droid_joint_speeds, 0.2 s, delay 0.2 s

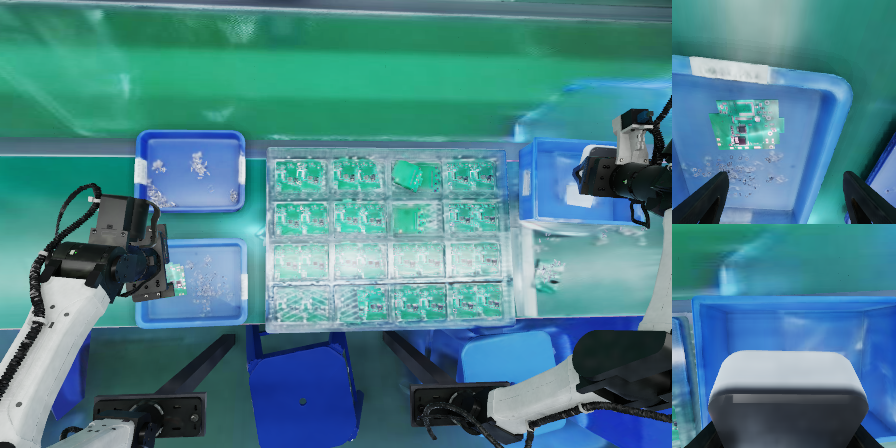R joints -28 126 116 -59 -3 -25, 457 -546 135, 34 -12 -93, -7 -99 10, 63. L joints -6 99 64 -54 0 -104, 299 277 63, 2 0 -100, 99 14 2, 82. Camera 295 -2 816, 10 -7 -99, -1 -100 7

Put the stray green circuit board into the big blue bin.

[0.00, 0.00, 0.01, 0.00, 0.00, 0.00, 0.76, 0.00, 0.00, 0.00, -0.01, 0.00, 0.00, 0.13]
